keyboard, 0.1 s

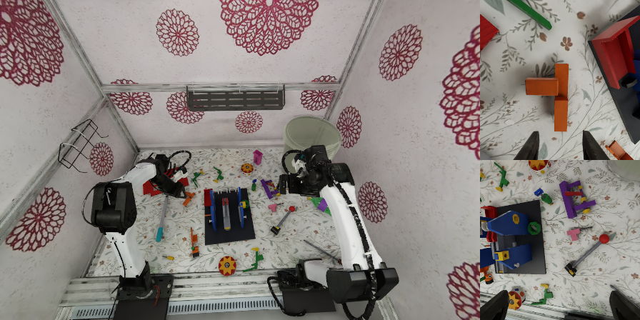R 196 611 382, -25 90 36, 97 25 4, 95. L -283 814 473, 40 92 0, 83 -36 -41, 38. Camera 884, 0 76 65, 100 0 0

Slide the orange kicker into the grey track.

L> d1 f3 w1 x1
